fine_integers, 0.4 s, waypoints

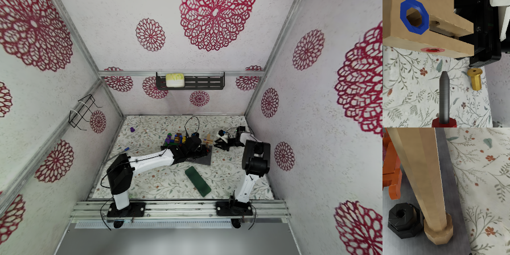R 382 -242 100, 24 82 -52, 95 -32 -6, 31. L 278 -165 180, 37 -72 -58, -17 -67 73, 14. Camera -118 -61 887, 64 -1 -77, -1 -100 0
38205,-24187,9983,-18918,-13137,-10163,3069,27765,-16502,18049,22431,19,5182,1360

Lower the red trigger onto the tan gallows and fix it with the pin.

41059,-29595,10597,-21609,-10216,-12617,3576,27766,-16504,17872,22458,21,5167,972
